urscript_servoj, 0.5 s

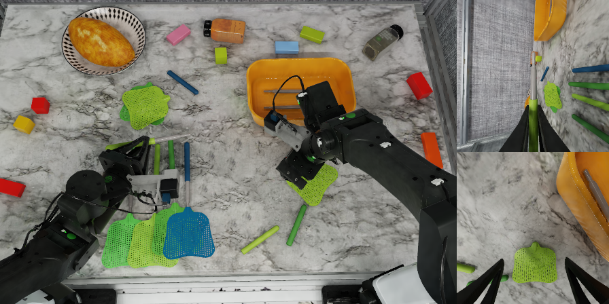R joints 20 94 57 -41 -7 -30, 294 -171 55, 15 18 -97, 79 -62 1, 91. L joints -31 67 11 41 -5 78, 298 144 138, 87 -41 -26, -31 -5 -95, 12. Camera 6 -4 850, 36 -2 -93, -2 -100 2
servoj([0.3562, 1.6374, 0.9951, -0.7089, -0.1263, -0.5272]) # right
rq_move(3) # right
servoj([-0.5327, 1.1776, 0.1999, 0.7103, -0.0912, 1.3645]) # left
rq_move(222) # left

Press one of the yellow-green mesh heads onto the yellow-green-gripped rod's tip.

servoj([0.3567, 1.6410, 0.9804, -0.6830, -0.1324, -0.5208]) # right
rq_move(1) # right
servoj([-0.5327, 1.1793, 0.1999, 0.7151, -0.0912, 1.3645]) # left
rq_move(255) # left
